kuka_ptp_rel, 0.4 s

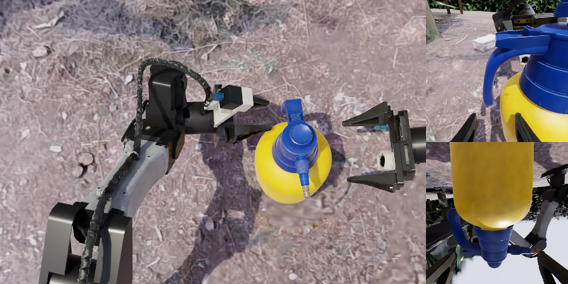R joints -5 114 78 -79 -75 70, 323 -125 201, -3 97 -23, -99 0 11, 93. L joints -11 115 65 10 70 36, 394 20 173, 7 -97 -22, -100 -8 4, 44. Camera 190 27 929, 20 11 -97, 0 -99 -11

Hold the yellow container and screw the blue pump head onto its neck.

R: PTP_REL {A1 0.00, A2 0.00, A3 -0.08, A4 0.12, A5 -0.01, A6 0.02}
R: GRIP(93.0)
L: PTP_REL {A1 1.62, A2 -0.39, A3 1.97, A4 -7.08, A5 1.32, A6 4.37}
L: GRIP(44.4)
